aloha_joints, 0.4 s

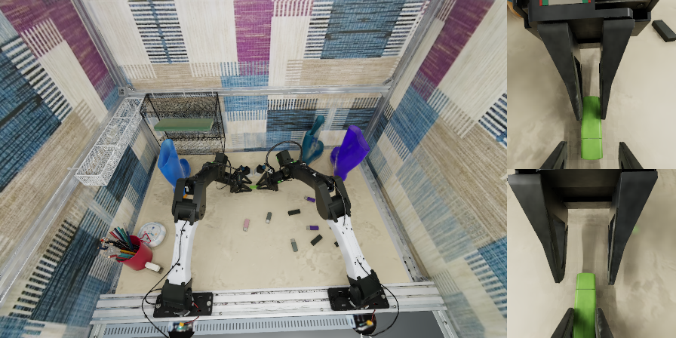R joints 21 149 121 -35 -52 -56, 485 20 32, -3 83 -55, 100 1 -4, 17. L joints -12 144 112 -41 56 71, 485 66 35, -1 -85 -53, -100 1 0, 41. Camera -120 53 896, 64 -1 -77, -3 -100 -1
[-0.201, 2.513, 1.955, -0.713, 0.983, 1.238, 0.44, 0.358, 2.597, 2.109, -0.616, -0.903, -0.975, 0.19]

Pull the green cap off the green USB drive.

[-0.199, 2.538, 1.967, -0.708, 0.957, 1.219, 0.43, 0.357, 2.602, 2.109, -0.590, -0.894, -0.972, 0.02]
